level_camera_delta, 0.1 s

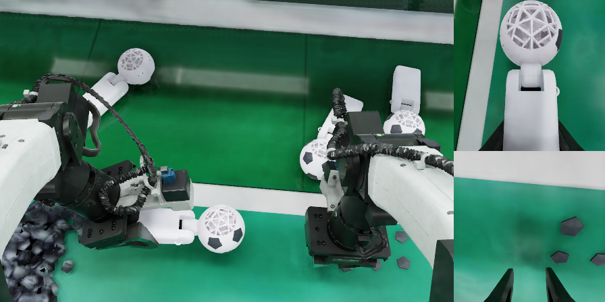R 143 678 233, -12 99 -9, 99 12 -2, 34. L -103 628 261, 52 85 -3, 1 -4 -100, 44. Camera 709, 0 85 52, 100 0 0

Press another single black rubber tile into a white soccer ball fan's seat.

R528500507508499486501 L511494505521509497456
